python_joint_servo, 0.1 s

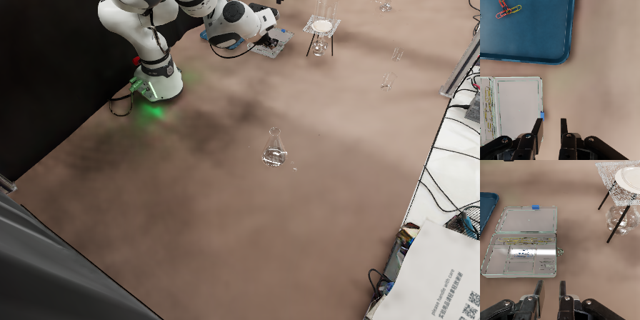R joints -45 38 68 -164 -23 193 -54, 287 -175 104, -1 64 -77, 100 1 0, 21. L joints -59 1 -8 -144 2 145 112, 186 102 137, 0 0 -100, 0 100 0, 24. Camera 845 -1142 900, -36 44 -82, 83 55 -7
right.servo_j([-0.782, 0.661, 1.187, -2.857, -0.397, 3.361, -0.948])
right.gripper.move(0.021)
left.servo_j([-1.033, 0.020, -0.141, -2.511, 0.028, 2.526, 1.948])
left.gripper.move(0.024)

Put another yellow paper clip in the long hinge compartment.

finish()
